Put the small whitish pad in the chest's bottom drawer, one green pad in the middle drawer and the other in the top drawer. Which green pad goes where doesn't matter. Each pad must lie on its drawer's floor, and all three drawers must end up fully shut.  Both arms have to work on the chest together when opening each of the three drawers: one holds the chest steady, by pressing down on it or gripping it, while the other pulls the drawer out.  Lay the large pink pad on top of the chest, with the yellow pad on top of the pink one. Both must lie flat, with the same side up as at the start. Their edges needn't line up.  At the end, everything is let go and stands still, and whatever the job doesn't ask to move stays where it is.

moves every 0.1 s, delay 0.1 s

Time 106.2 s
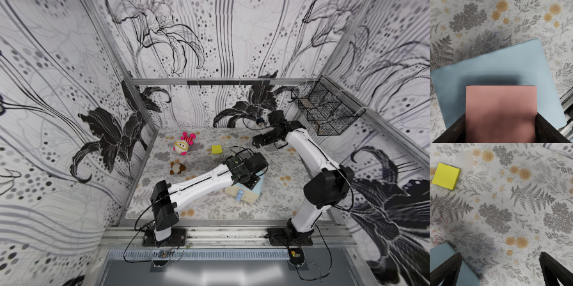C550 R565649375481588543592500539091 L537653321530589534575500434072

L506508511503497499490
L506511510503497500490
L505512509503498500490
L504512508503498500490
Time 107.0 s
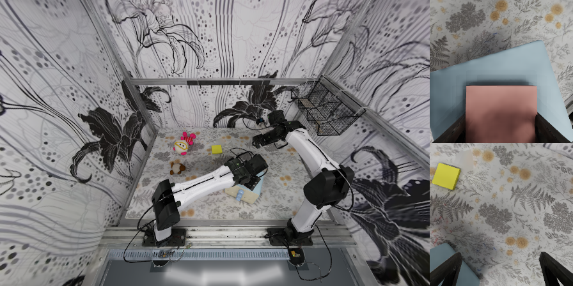C550 R565649375481588543592500539091 L538657322531589534576499434072

L502502507503498500490
L501502507503498500490
L501502507503498500490
L501502506
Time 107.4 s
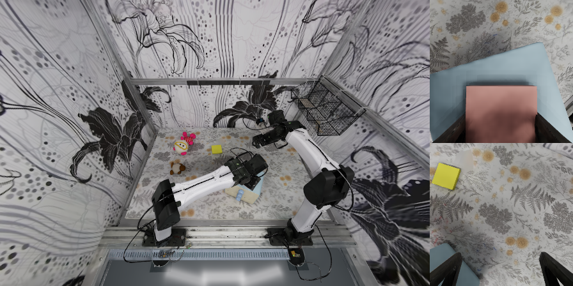C550 R565649375481588543592500539091 L539657322531588535576500435072

L500502504
L500502502
hold
hold
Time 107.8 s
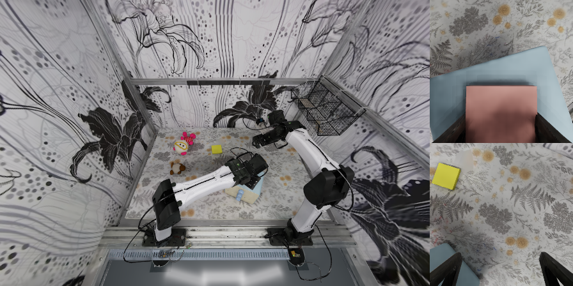C550 R565649375481588543592500539091 L539658323530588537576501435072

hold
hold
L500501500499500500521
L500501500499500500521
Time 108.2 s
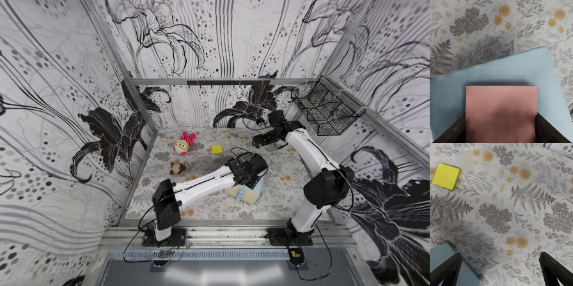C550 R565649375481588543592500539091 L539658324530588538577501436074

L500501500499500500515
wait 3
L500494499
L500489499
L498474500
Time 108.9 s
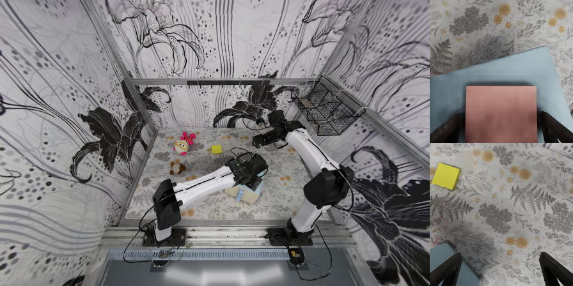C550 R565649375481588543592500539091 L539658324530588537577501436091

L495461500500499500500
L487463511500495500500
L477472522499491502500
L474488524498490504500
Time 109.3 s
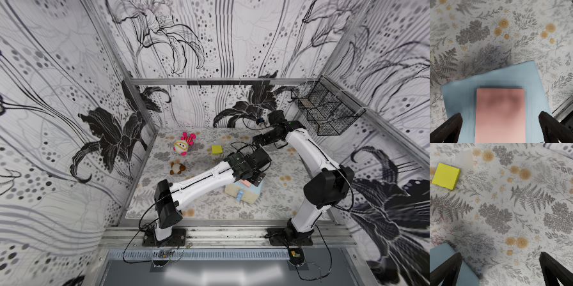C550 R565649375481588543592500539091 L539647326533586539578499438091

L473497529497489505500
L475500529498489504500
L475498534499488503500
L480497526500491502500
